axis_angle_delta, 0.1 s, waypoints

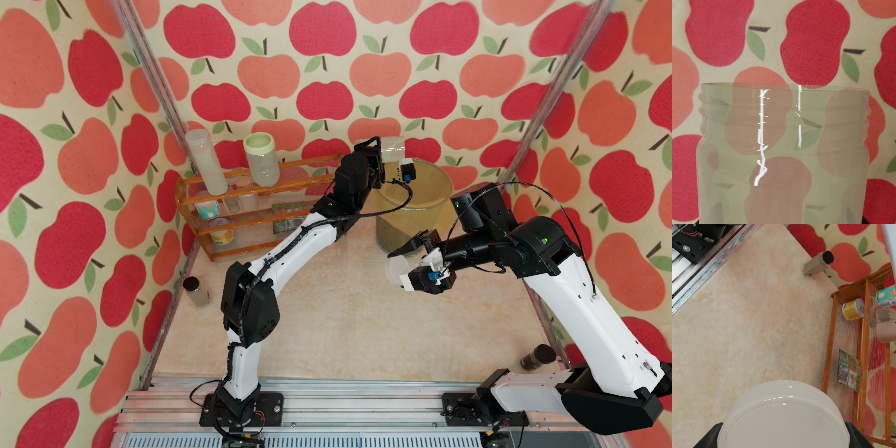R 183 -59 376, 10 77 -63, 70 39 59, 63. L 506 -36 425, 92 -38 6, -2 -21 -98, 63. Camera -134 72 883, 65 0 -76, 0 -100 0

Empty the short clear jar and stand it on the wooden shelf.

right position: 0.0 0.1 0.0; rotation: 0.70 0.02 0.71 0.4; gripper: 4.8
left position: 1.8 -2.2 -2.6; rotation: 0.94 0.01 0.35 13.8; gripper: 4.6
